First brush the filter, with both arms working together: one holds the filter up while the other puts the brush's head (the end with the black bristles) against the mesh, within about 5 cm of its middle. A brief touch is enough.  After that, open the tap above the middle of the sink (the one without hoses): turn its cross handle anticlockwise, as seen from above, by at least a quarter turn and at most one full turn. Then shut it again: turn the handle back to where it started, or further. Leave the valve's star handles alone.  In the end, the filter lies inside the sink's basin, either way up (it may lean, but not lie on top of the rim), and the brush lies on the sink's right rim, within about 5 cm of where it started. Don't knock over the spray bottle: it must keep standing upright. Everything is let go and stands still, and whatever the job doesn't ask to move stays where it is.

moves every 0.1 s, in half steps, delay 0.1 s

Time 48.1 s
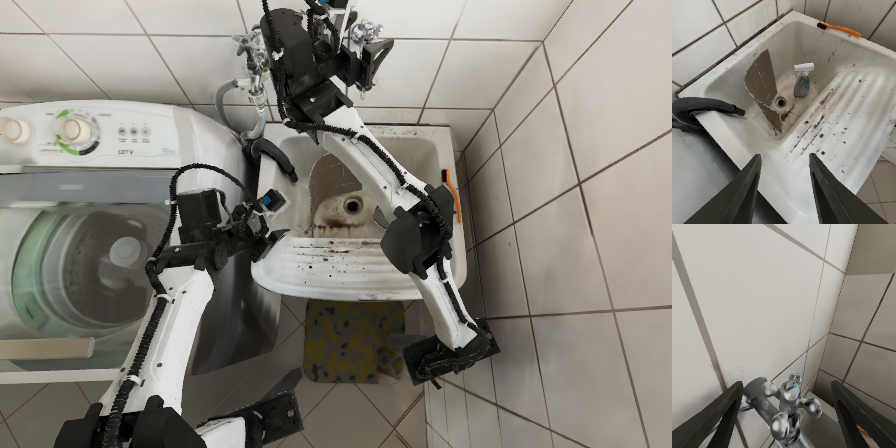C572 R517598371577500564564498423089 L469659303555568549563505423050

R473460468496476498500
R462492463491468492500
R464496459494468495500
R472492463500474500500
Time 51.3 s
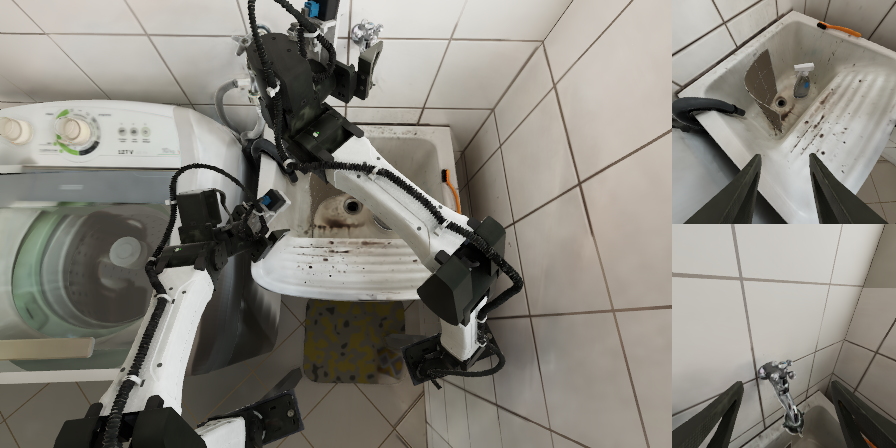C572 R508590357555500583583498445089 L469659303555568549563505423050

hold
hold
hold
hold
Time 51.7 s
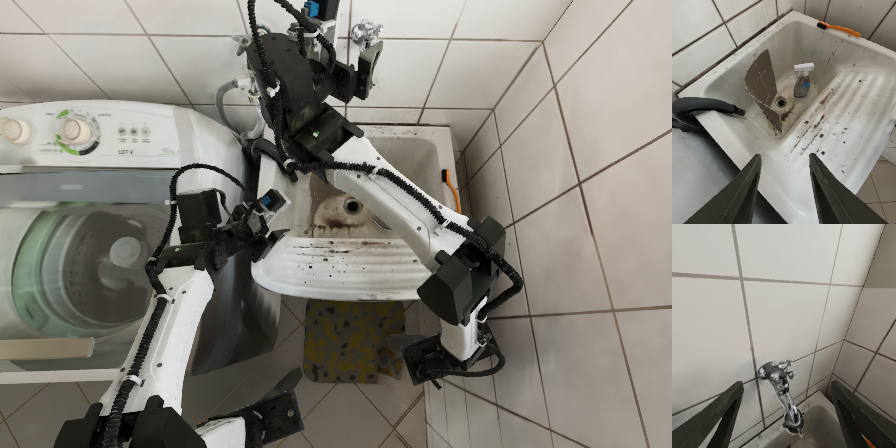C572 R508590357555500583583498445089 L469659303555568549563505423050

hold
hold
hold
hold
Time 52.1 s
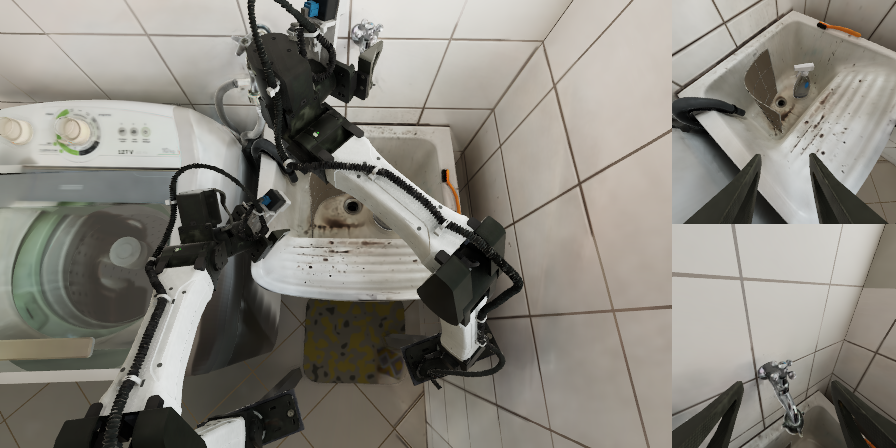C572 R508590357555500583583498445089 L469659303555568549563505423050

done
